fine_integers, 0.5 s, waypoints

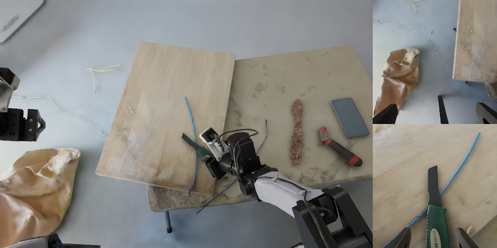R 319 -101 53, 50 54 -68, 73 -69 -1, 53. L 274 350 313, 44 -1 -90, -3 -100 0, 92. Camera -5 -47 904, 45 2 -89, 5 -100 0
31911,-10107,5318,-24015,-10242,-10438,5331,27417,34968,31277,30502,-387,7147,9200

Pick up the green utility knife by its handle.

34436,-7927,2731,-24038,-10080,-10721,5420,27411,34969,31290,30502,-390,7152,9200
